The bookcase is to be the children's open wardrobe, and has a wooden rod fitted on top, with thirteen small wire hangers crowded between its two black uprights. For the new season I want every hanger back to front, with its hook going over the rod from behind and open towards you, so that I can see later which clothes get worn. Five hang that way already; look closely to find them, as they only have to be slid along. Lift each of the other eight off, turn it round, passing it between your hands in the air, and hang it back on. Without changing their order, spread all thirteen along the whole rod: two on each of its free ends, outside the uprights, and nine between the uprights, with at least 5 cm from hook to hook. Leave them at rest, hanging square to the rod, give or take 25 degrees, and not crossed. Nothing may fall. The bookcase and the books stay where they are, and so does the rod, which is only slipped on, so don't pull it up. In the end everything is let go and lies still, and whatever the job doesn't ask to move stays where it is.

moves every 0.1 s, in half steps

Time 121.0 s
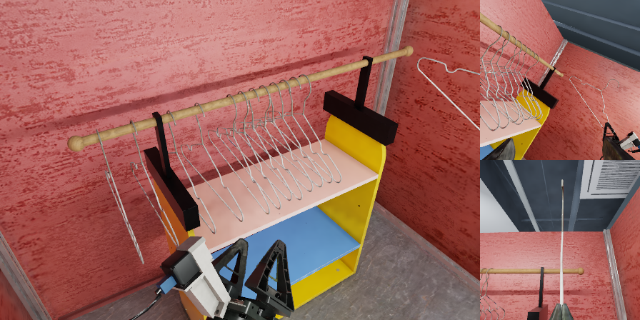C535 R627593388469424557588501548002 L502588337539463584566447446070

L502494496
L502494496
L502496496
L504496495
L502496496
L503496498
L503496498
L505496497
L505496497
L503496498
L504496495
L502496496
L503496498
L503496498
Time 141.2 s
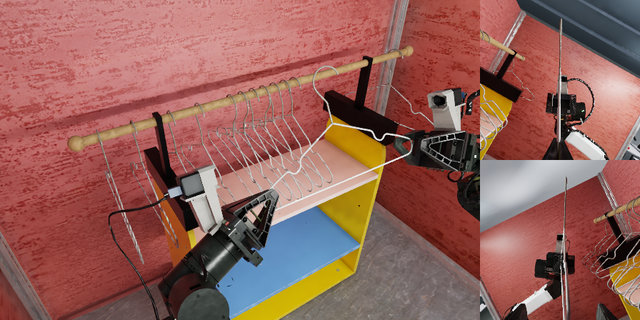C535 R567582385410464476461544581045 L508581354570463561539449423002

R470496512493498500483
R489500509497500502500
R499500510497502502463
R499500510497502502463
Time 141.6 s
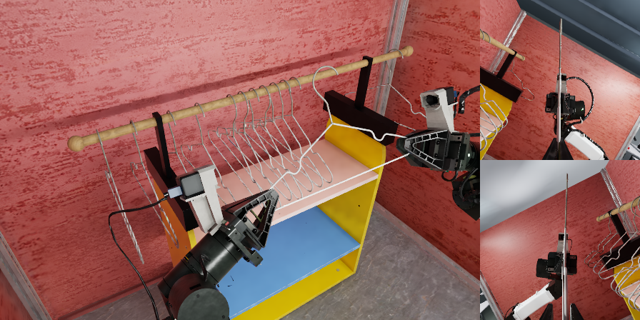C535 R565582384410465475460544580008 L508581354570463561539449423002

R498500511497502502486
R497500509
R497500509
R497500509
R498500511 L499502503497500499540
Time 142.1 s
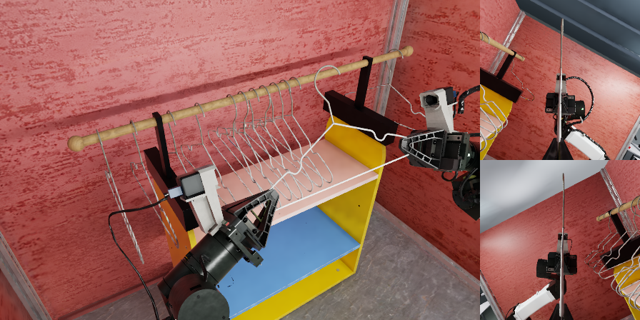C535 R565582384410465475460545580002 L508581354570463560539449423009

R499500510 L499502503497500499540
R498500508 L498502501498500501527
R498500508
R499502506
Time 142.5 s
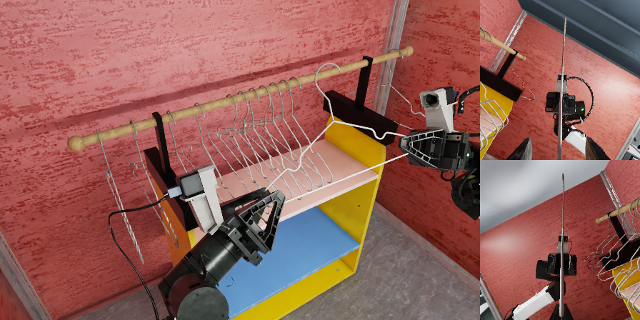C535 R565581385410464475460544580002 L508582355570463561539448424043

R498502504
hold
hold
L489510472502502503527
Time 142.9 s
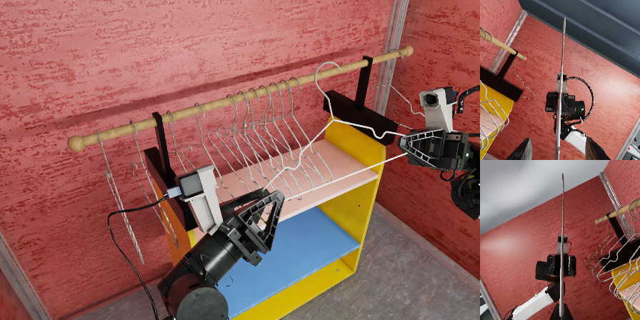C535 R565581385410463476460544580002 L508582355570463561539448424050

L476522444503504505527
R528502506508530505499 L467522441503492501514
R555502512521560510499 L475510440504482500500
R593502507532588513499 L495504441504464500500
